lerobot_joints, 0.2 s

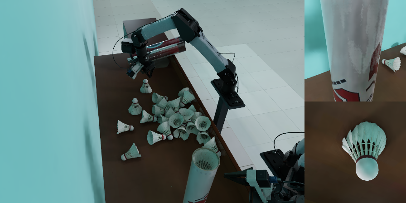R joints -35 140 110 -66 9 -65, 347 -502 126, -17 -7 -98, 50 -86 -2, 53. L joints 44 82 15 39 74 26, 285 281 268, 84 -52 -12, -52 -85 2, 92. Camera 552 524 875, -17 -72 -68, -97 23 0
{"right_j1.pos": -34.6, "right_j2.pos": 139.6, "right_j3.pos": 109.9, "right_j4.pos": -65.7, "right_j5.pos": 8.7, "right_j6.pos": -64.5, "right_grip.pos": 57, "left_j1.pos": 43.9, "left_j2.pos": 81.9, "left_j3.pos": 14.9, "left_j4.pos": 39.4, "left_j5.pos": 74.0, "left_j6.pos": 25.7, "left_grip.pos": 100}

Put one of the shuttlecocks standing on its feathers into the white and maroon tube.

{"right_j1.pos": -34.7, "right_j2.pos": 144.3, "right_j3.pos": 109.8, "right_j4.pos": -60.5, "right_j5.pos": 8.8, "right_j6.pos": -64.5, "right_grip.pos": 56, "left_j1.pos": 43.9, "left_j2.pos": 81.9, "left_j3.pos": 14.9, "left_j4.pos": 39.4, "left_j5.pos": 74.0, "left_j6.pos": 25.7, "left_grip.pos": 100}
